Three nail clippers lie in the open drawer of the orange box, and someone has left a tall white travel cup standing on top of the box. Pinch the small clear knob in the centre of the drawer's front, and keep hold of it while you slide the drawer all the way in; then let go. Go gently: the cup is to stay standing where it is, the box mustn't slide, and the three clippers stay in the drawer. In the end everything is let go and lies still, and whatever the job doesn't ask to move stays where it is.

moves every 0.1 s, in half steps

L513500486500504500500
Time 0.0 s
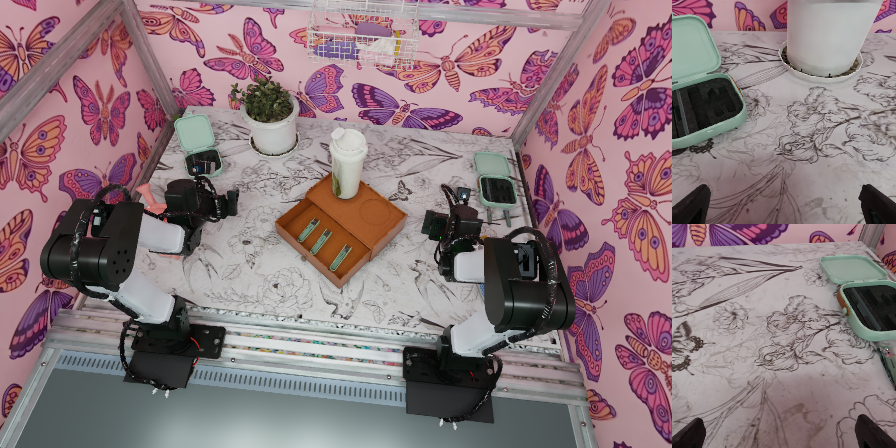C557 R586695386519544588598497481091 L430695403514544589599497485091

L523500473498510500500
L542500445498516502490
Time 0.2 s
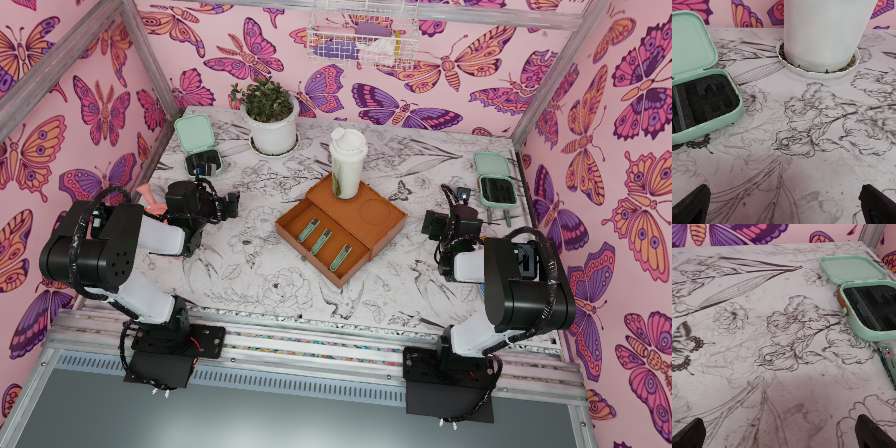C557 R586695386519544588598497481091 L431696401516545588599497484089

L560496427498524502490
L576498409498532504487
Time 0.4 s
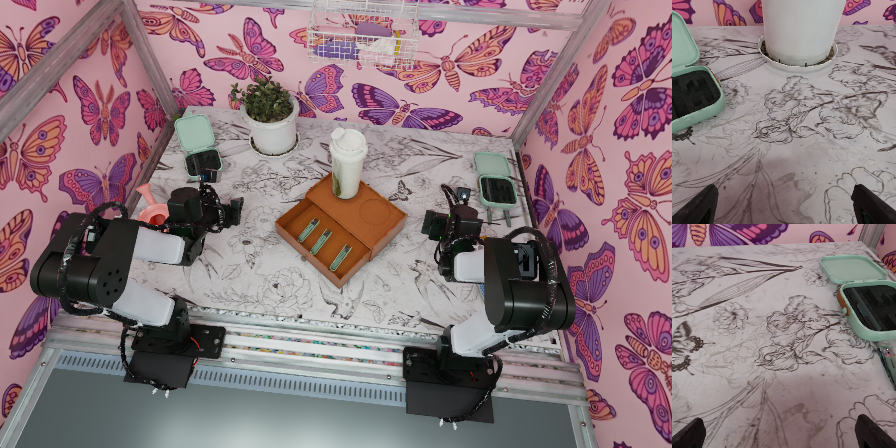C557 R586695386519544588598497481091 L437695395522545587597497477080

L579502400496534504492
L582508392493536507487
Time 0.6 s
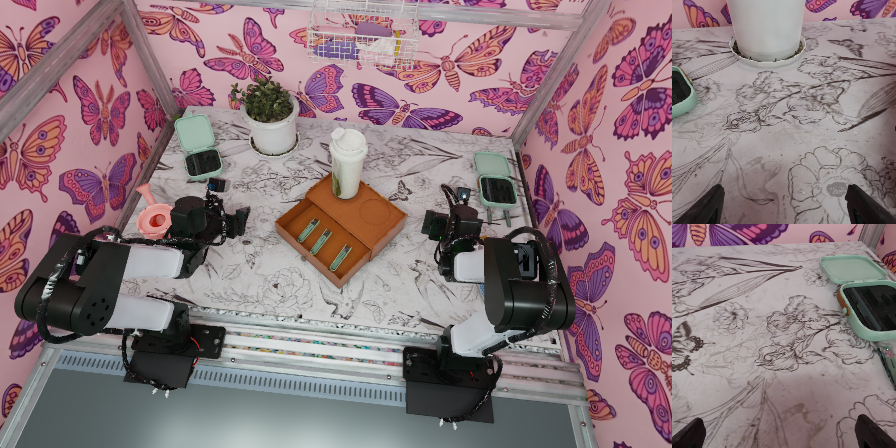C557 R586695386519544588598497481091 L444694387531544584594497467072

L580514390493536507491
L578520390491534509487
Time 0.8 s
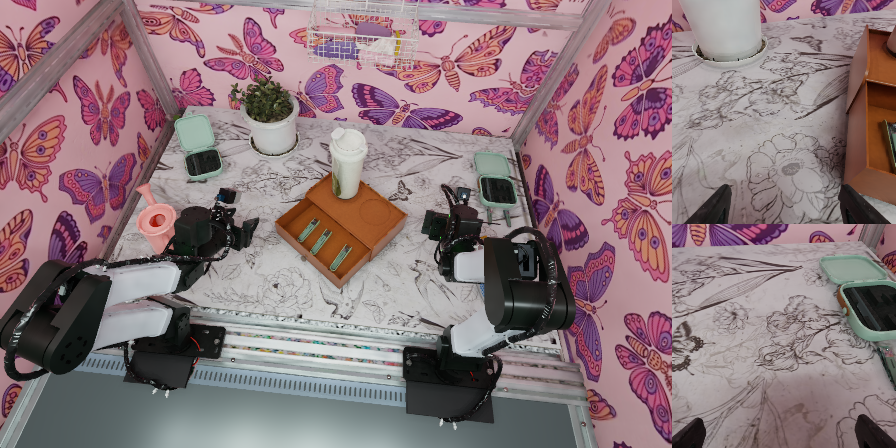C557 R586695386519544588598497481091 L451692380538544581591498458066

L574530393487530512492
L575536397487528512488
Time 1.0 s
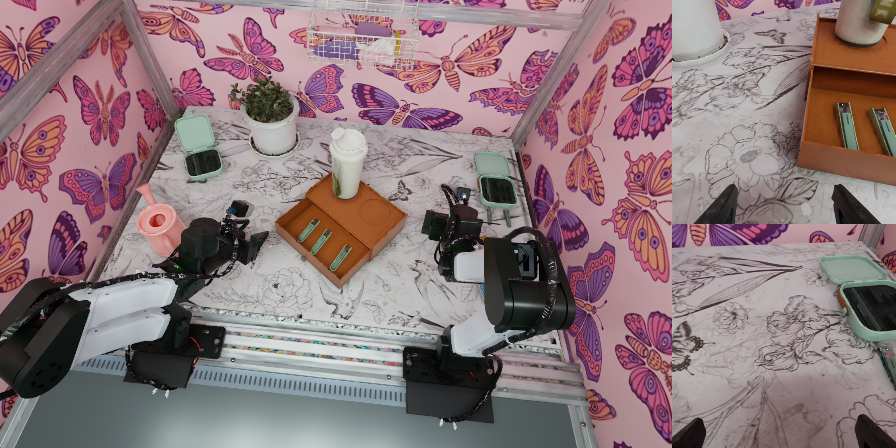C557 R586695386519544588598497481091 L459693371547545576585499447058

L572538403487524512492
L565542416487520512492
